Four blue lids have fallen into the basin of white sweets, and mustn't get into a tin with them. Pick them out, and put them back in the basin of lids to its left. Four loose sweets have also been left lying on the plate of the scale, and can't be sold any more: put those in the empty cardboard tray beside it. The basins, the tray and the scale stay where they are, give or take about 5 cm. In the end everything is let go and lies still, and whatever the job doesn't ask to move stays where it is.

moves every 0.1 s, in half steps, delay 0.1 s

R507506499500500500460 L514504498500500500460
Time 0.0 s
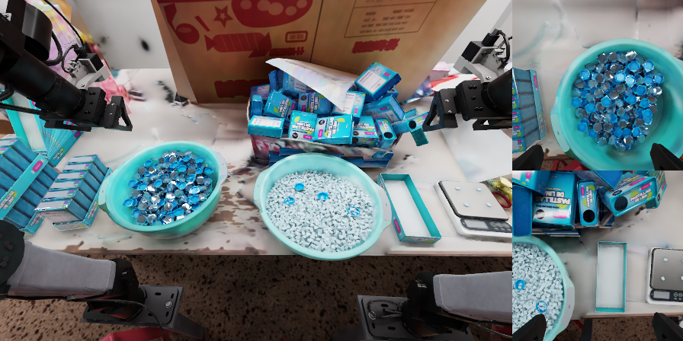C548 R592568336503590544600498498092 L413571348503589546600500493092

R513512499500500500460 L530508496498498499460
R529526498498496499460 L570522489496496498471
R545536496498494499475 L602526482497492497491
R565550496496488498484 L629530474498484495495
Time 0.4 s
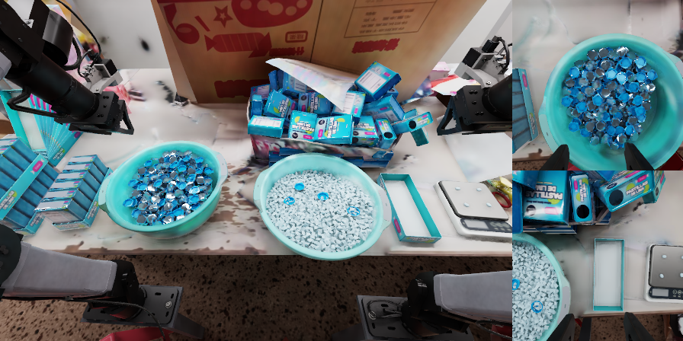C548 R596571335504591542600498496037 L421574347505591542599499490047

R572560499496480498500 L634526474501474494500
R580568502495474498500 L635528476499466493500
R583574506495470498500 L632532479497460492500
R585576507495468498500 L634540484495456491500
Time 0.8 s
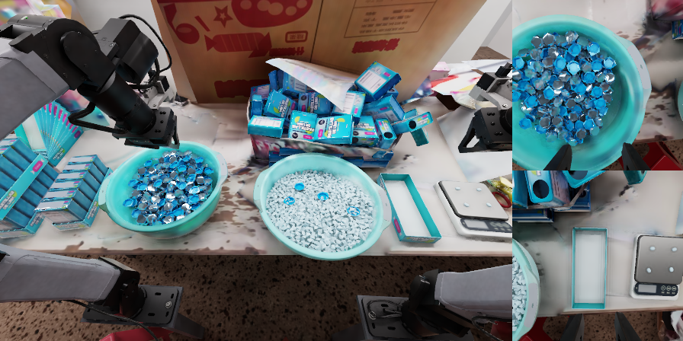C548 R609582333504593536600497498028 L447580341508592537599496489044

R585576505495466496500 L638550489491456492500
R585576505495466496500 L640548489492458492500
R585576505495466498500 L644540491496458489500
R581580505495470498500 L649530494499462488500
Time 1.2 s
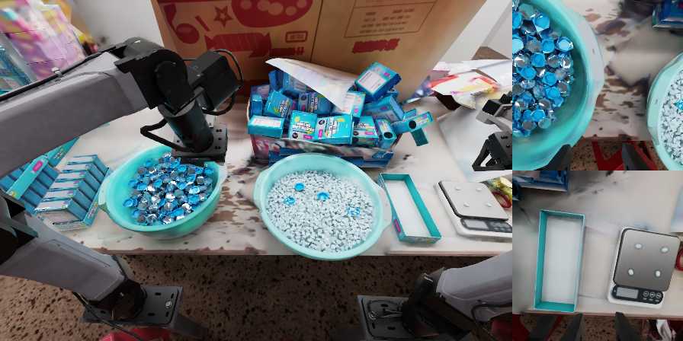C548 R625595332501596530600496508028 L472591336505595529600495500044

R577582503495472498500 L652528492499464487500
R563588506499476497500 L647538493499468488500
R551596507499480497500 L644550491500472491500
R533598510500484500500 L622574497502478496500
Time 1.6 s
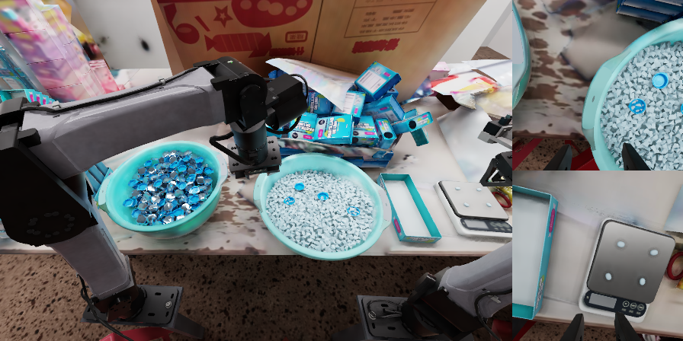C548 R638609331499597525598496518028 L497598333506596526599491512044

R522592514503488499500 L605592505503484497500
R516576514504492500500 L569594513504488500500
R512562512504496500500 L548588521507490499500
R510542511 L526568520507492499500
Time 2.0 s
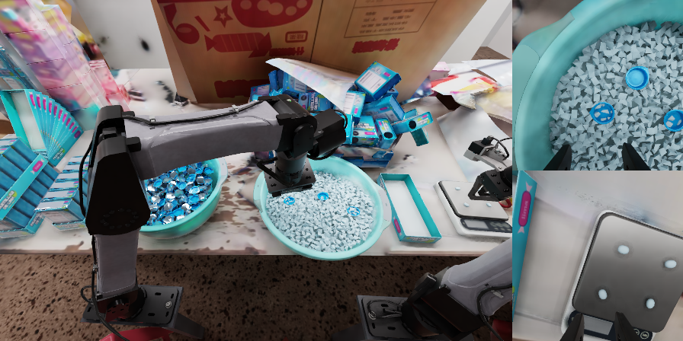C548 R641623332498597524597496522028 L514613332506597525598490517044

R506532507 L513554515506494501500
R501520503 L506534511505496502500
R496516500 L501520507505496504500
R493512497 L496516505504496506500
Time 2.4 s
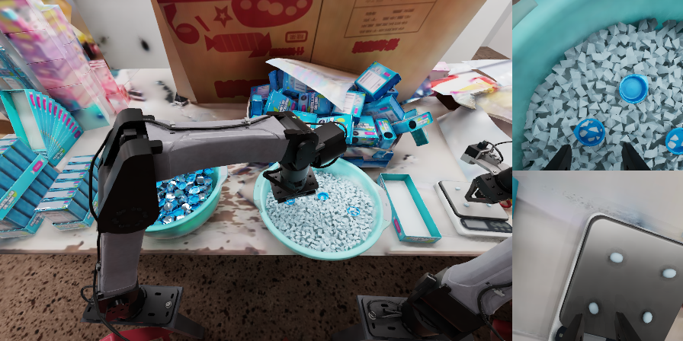C548 R643626334501597526597493522028 L517619334508596526597486518044

R491512496499498506500 L492516503503496508500
R490512493499498506500 L490516502503496508500
R490514493499498506500 L490516502502498510500
R488512493499498508500 L488516501502498510500
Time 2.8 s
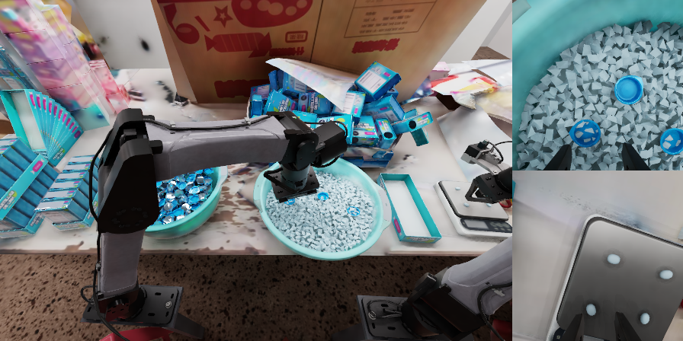C548 R643626334501597526597493522028 L517619334510596527597485519044

R490510493499498506500 L488516501502498510500
R490510493499498506500 L488516501502498510500
R489510495499498506500 L488516501502498510500
R489508495499498506500 L488516501502498510500
R490508493499498506500 L488516501502498510500
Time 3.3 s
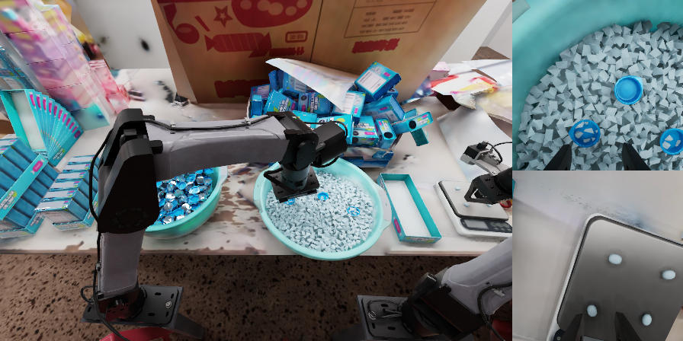C548 R643627334501597526597493522028 L517619334509596527597485519044

R490508493499498508500 L489516500502498510500
R490508493499498508500 L490512498501498507500
R489508495499498506500 L493506497
R490508493499498506500 L495502498
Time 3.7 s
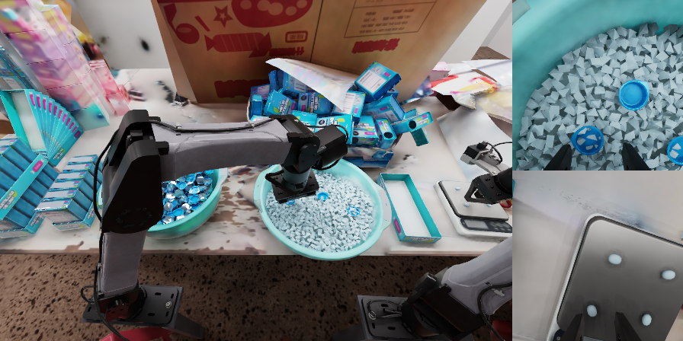C548 R643627334501597526597493522028 L517621335507596528597488519044

R490508493499498508500 L496500498
R489508495499498508500 L496500498
R489508495499498508500
R490508493499498508500
R490508493499498508500
R489508495499498506500
R490508493499498506500
R490508493499498508500
R490508493499498508500
R490508493499498508500
R488522488495498511500 L494518493498500505500
R486536483494500515500 L491532490495502511500
R484544482493500516500 L490544487494502513500
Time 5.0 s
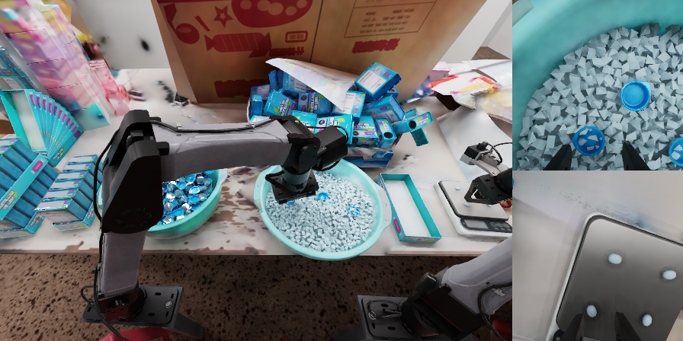C548 R643628334501597525597494522028 L517622335506596529597488519044

R482544481492500518500 L490548489494502515500
R481536487494500515500 L488538493494500513500
R482530490494498513500 L491532496496500509500
R484522493497498512500 L491532496494500508500
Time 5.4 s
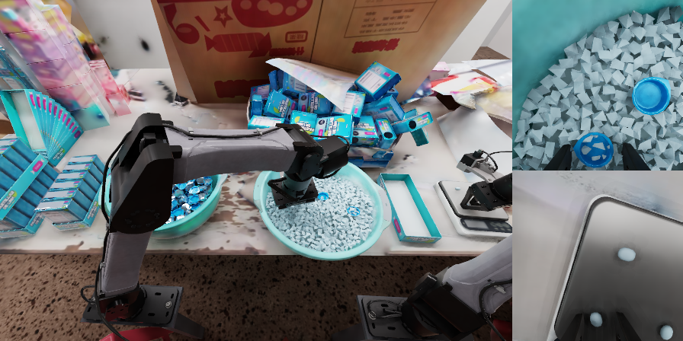C548 R643633332496598522598499521028 L516626333502596527598493519044

R484522493497498512500 L492532494494500508500
R484516493498498510481 L492522494494500508480
R484510493496498509481 L492512494494500508480
R486482492497498507482 L484478491495500507466
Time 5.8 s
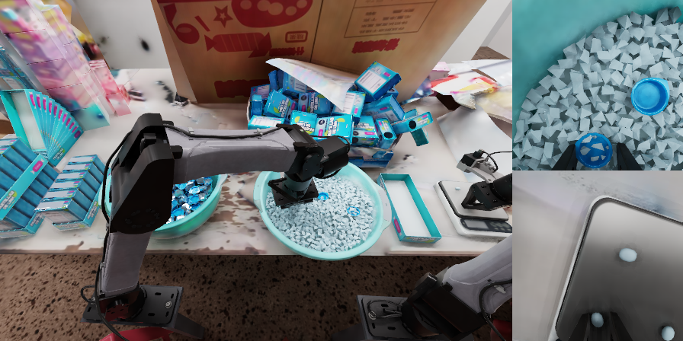C548 R642633332496597522598500521014 L516626334502596528598492519031

R486454492498498505491 L479444489496500505474
R487426490501498503492 L474410484497500501475
R489404491503496499492 L476380485500500496475
R487396490503496497492 L474372484501498492475
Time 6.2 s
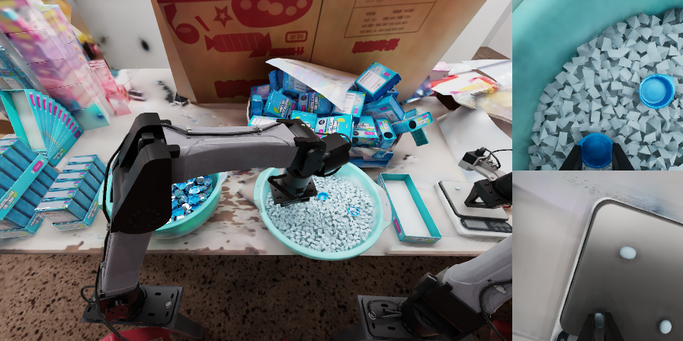C548 R642629332495597522598501522009 L514621332498597526598497519026

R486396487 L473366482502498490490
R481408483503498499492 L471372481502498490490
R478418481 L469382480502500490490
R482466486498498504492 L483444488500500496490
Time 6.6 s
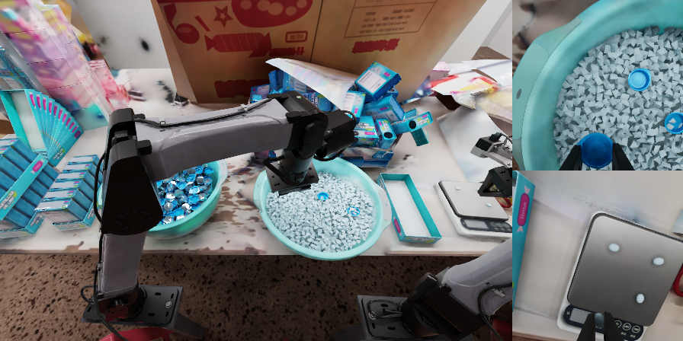C548 R643618332497597524597498522009 L512609331500596527598495520026

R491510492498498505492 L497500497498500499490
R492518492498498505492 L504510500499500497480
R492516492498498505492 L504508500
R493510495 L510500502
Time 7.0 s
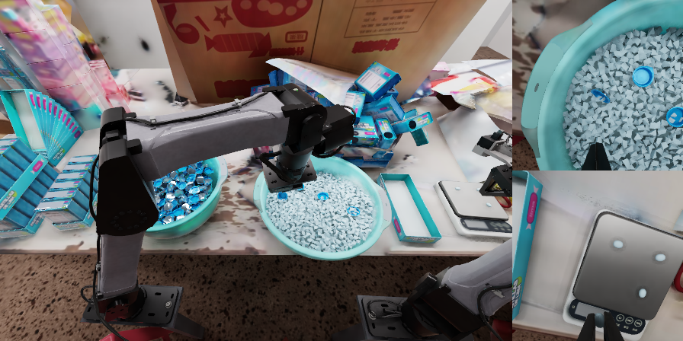C548 R642617331496597523597498523009 L510607330498597526598497520000

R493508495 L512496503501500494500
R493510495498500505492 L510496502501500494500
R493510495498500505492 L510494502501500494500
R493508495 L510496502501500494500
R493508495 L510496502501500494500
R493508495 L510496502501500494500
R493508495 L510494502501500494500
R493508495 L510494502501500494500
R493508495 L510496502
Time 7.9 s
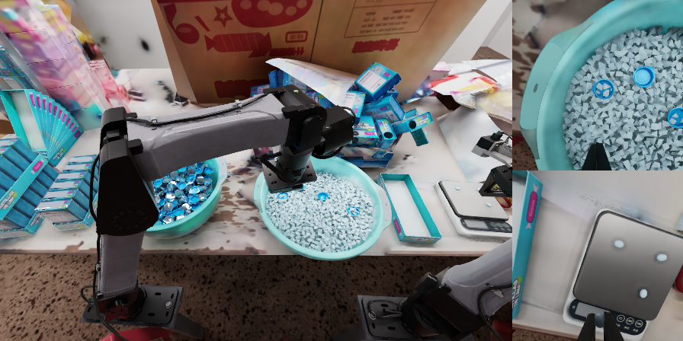C548 R642617331496597523597499523009 L511607330498597526598497520000

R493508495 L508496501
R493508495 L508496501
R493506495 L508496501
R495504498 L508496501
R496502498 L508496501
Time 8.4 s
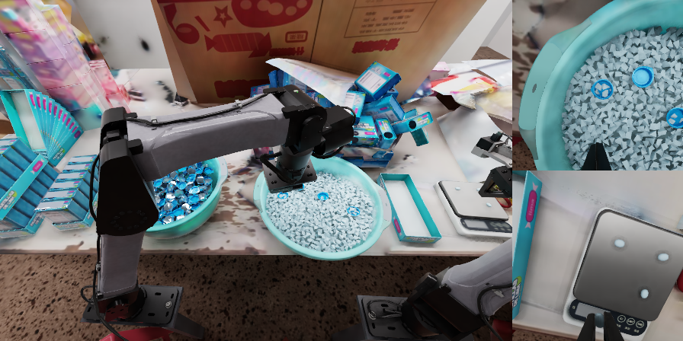C548 R642618331495597522597499523009 L511607331498596526598496520000

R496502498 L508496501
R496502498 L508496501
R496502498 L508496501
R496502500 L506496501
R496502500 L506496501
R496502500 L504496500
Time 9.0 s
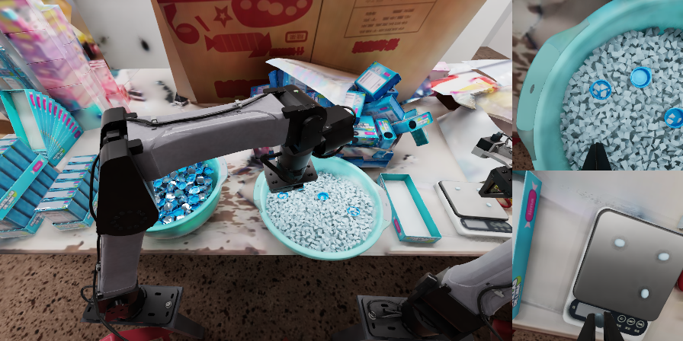C548 R642618331495597522597499522009 L511607331499596527598495520000

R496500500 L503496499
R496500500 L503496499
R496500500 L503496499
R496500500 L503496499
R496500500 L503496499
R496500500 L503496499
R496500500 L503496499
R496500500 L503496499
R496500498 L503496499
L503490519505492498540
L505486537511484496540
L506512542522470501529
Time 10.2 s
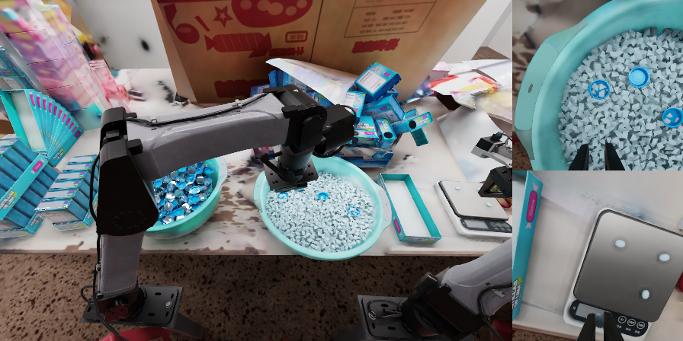C548 R641618331495597523597500523009 L513606331502596527597492521039

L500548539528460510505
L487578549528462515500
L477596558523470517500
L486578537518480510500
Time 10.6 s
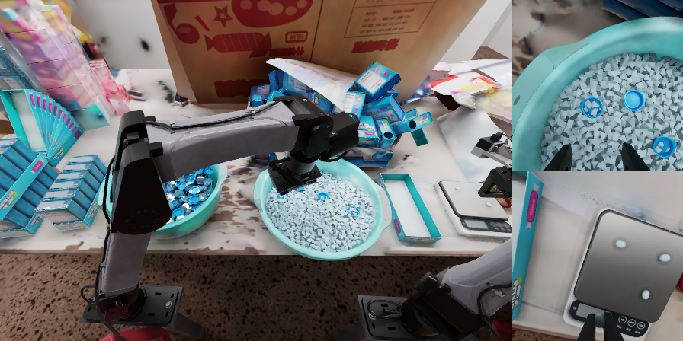C548 R641618331495597523597500523009 L513612336494593535593493535044

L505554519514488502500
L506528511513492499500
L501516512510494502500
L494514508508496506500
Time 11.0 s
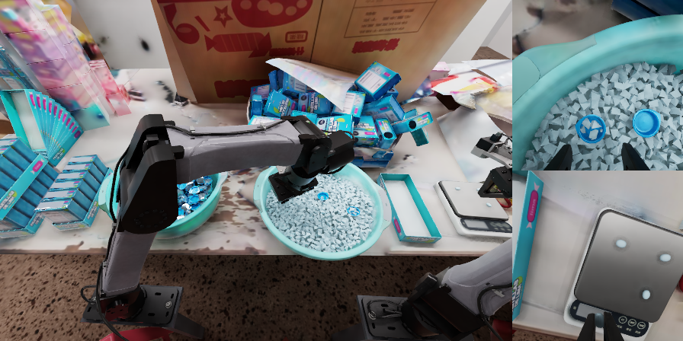C548 R641618331495597523597500523009 L513620338492592539591491541044

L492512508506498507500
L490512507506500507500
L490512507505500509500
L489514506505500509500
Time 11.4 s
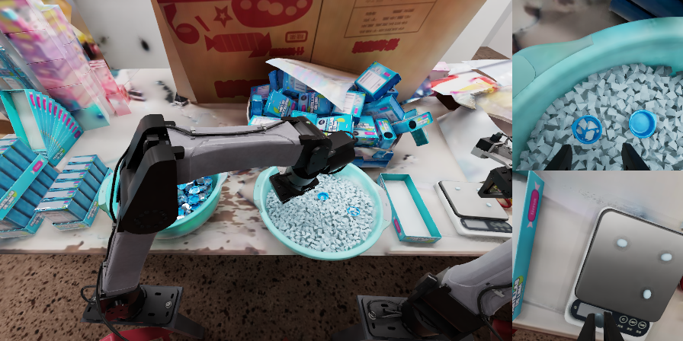C548 R641618331494597522597500523009 L514620338493592539590489541044

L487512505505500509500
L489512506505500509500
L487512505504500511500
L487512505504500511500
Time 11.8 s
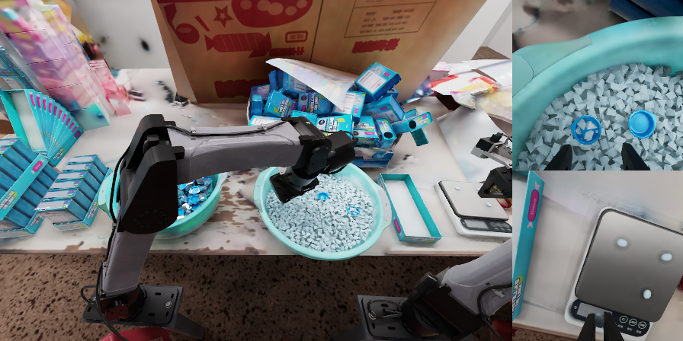C548 R641618331494597522597500523009 L514620338493592540590489541044

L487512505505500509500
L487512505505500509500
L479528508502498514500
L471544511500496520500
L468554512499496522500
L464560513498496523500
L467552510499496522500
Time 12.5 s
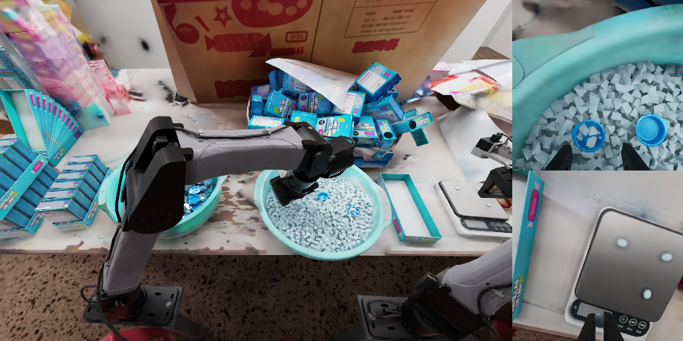C548 R641618331494597522597500523009 L513624338489592538591493542044

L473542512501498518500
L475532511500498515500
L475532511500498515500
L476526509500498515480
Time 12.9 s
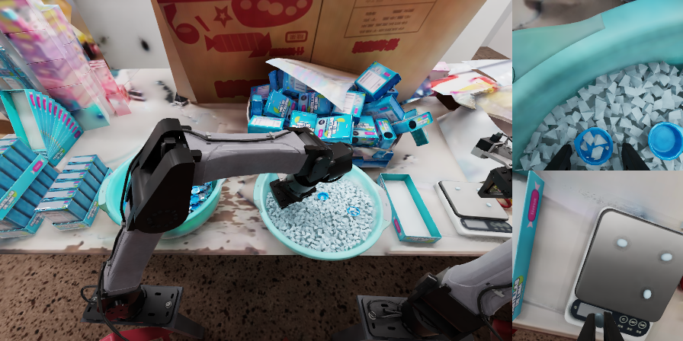C548 R641618331494597522597500523009 L512626338487592538591496542044

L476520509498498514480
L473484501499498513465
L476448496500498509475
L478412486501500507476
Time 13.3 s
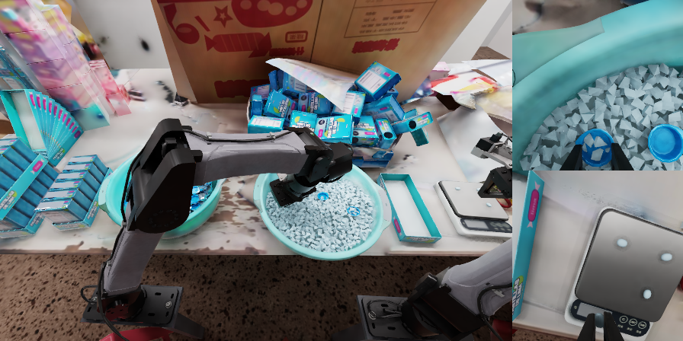C548 R641618331494597522597500523009 L512626339486591539591496542025

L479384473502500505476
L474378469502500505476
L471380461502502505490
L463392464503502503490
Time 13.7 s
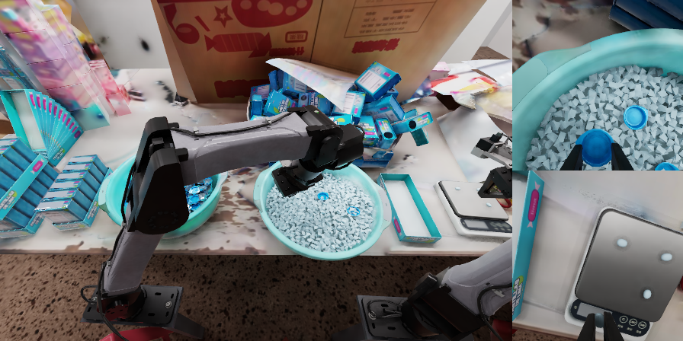C548 R641618331494597522597500523009 L515613337489591540590493542025

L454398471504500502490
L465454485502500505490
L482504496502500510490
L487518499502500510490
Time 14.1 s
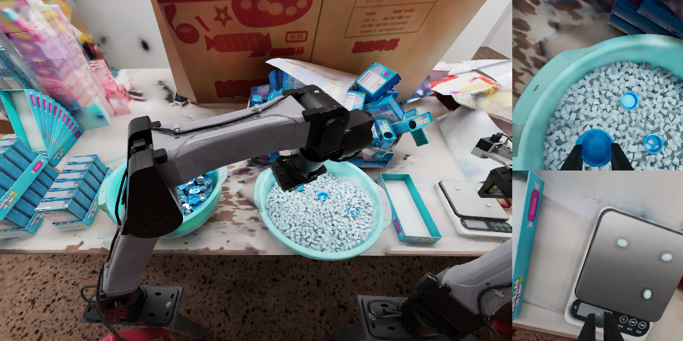C548 R641618331494597522597500523009 L513604334490591540591492542025

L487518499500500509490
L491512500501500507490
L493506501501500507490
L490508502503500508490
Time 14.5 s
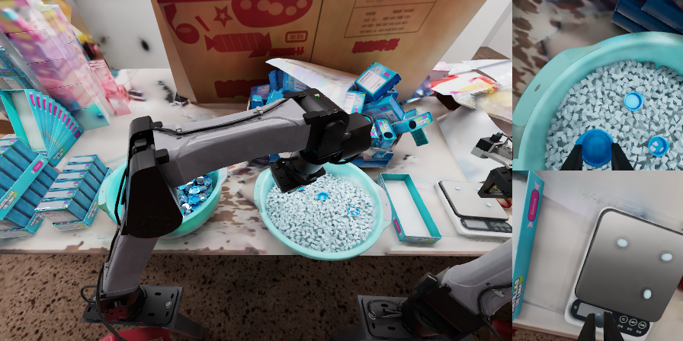C548 R641618331494597522597500523009 L513605334489591539591493542025

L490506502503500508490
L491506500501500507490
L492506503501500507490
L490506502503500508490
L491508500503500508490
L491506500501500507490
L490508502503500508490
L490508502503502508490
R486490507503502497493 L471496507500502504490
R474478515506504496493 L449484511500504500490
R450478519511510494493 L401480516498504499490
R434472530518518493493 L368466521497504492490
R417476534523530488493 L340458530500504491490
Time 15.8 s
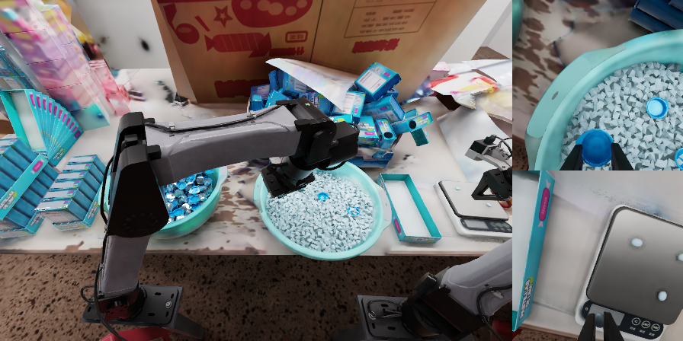C548 R635619330493597521598503522009 L504609333485592536591498542025

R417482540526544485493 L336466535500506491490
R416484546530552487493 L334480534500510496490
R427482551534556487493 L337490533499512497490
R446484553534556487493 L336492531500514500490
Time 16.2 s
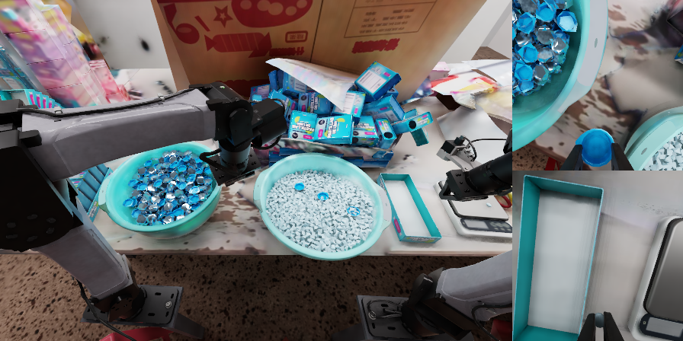C548 R615620331496596528600501509009 L475605338486593534589497546025

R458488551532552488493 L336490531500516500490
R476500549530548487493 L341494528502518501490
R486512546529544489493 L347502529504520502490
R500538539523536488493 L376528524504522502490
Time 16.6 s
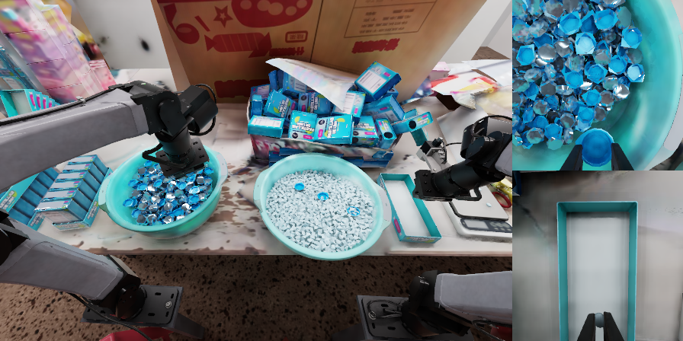C548 R602624334502594535600501493009 L446605343485594531588497548025

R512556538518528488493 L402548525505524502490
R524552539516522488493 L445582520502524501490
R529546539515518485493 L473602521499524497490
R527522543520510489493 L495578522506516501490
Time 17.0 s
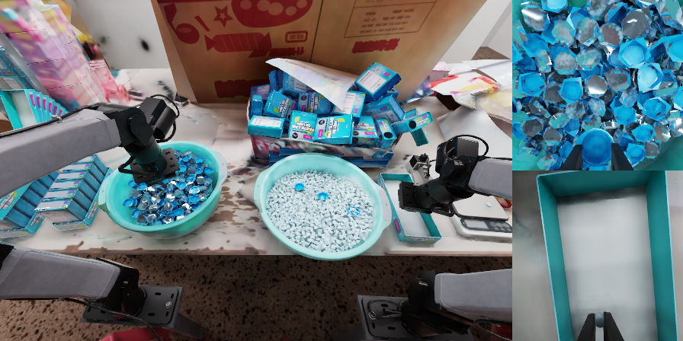C548 R600636334504594534598502483008 L429616344485595528589501545025

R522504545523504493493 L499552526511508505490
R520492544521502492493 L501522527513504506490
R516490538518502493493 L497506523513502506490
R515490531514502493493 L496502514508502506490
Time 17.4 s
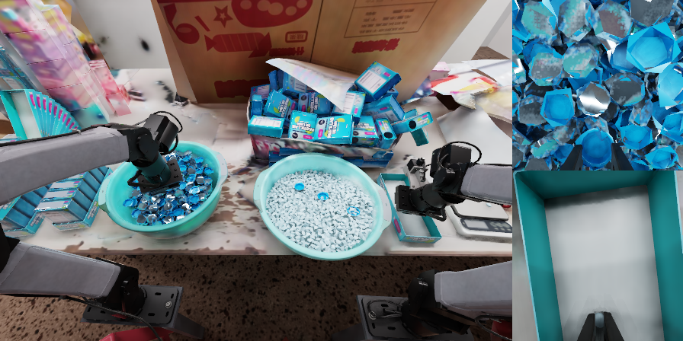C548 R600639336506593537598501482008 L429625346487595530591500542025

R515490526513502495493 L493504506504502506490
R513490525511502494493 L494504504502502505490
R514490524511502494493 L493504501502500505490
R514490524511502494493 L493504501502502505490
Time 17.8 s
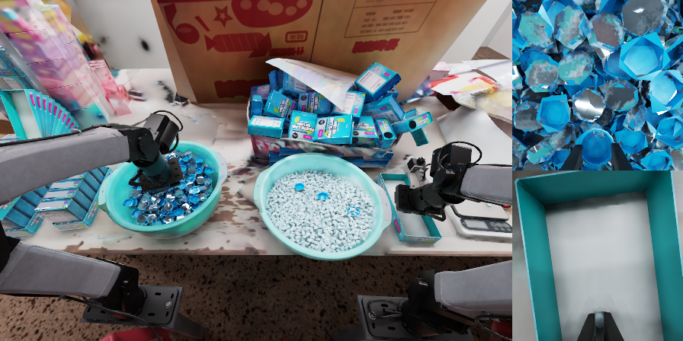C548 R601639336506592539598501482008 L429625347487594531591499542025

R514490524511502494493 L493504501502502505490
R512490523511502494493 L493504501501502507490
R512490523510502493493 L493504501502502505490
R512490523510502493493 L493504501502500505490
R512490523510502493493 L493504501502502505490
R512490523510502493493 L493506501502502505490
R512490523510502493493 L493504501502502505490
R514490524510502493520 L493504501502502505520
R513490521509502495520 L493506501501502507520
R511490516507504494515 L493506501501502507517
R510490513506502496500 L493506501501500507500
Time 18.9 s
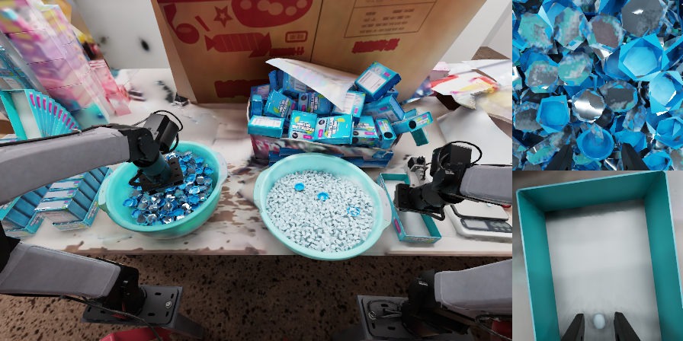C548 R601639338507591540598501482027 L429625347487594532591499542044

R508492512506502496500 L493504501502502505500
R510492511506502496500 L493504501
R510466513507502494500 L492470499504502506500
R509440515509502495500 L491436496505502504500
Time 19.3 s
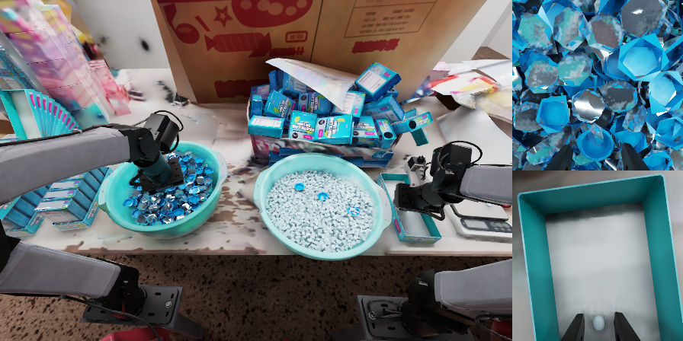C548 R601639338507591541598501482027 L429625347486594532591499542044

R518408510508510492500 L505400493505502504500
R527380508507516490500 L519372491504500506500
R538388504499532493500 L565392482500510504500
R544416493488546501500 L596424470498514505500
